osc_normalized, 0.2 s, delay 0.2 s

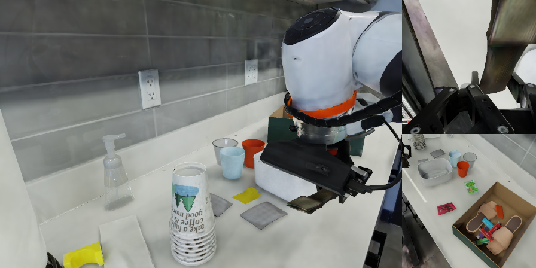R 269 63 90, 0 -43 -90, 100 -3 1, 37. Camera 84 534 373, 75 -58 -32, -62 -79 -4

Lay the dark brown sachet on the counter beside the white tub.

[-0.002, -0.005, -0.063, 0.000, 0.000, 0.000, 0.48]
